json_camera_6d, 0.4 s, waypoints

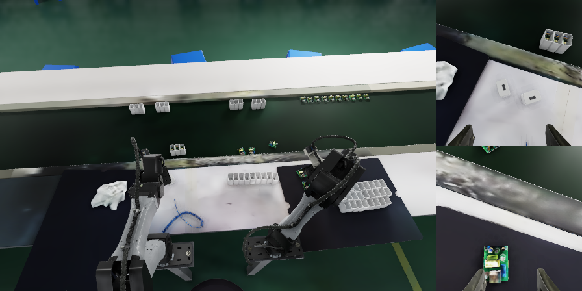R 407 103 1046, -19 -2 98, 91 -38 17, 48. L -247 116 898, -26 -7 96, 92 -33 22, 66. Camera 984, -1 -56 -83
{"right": {"position": [0.407, 0.103, 1.046], "rotation": [-0.366, -0.927, -0.089, 0.910, -0.376, 0.174], "gripper": 0.048}, "left": {"position": [-0.247, 0.116, 0.898], "rotation": [-0.300, -0.942, -0.154, 0.918, -0.328, 0.224], "gripper": 0.066}}

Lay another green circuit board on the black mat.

{"right": {"position": [0.364, 0.058, 1.040], "rotation": [-0.392, -0.914, -0.106, 0.904, -0.404, 0.138], "gripper": 0.040}, "left": {"position": [-0.246, 0.115, 0.899], "rotation": [-0.300, -0.941, -0.156, 0.917, -0.329, 0.225], "gripper": 0.066}}
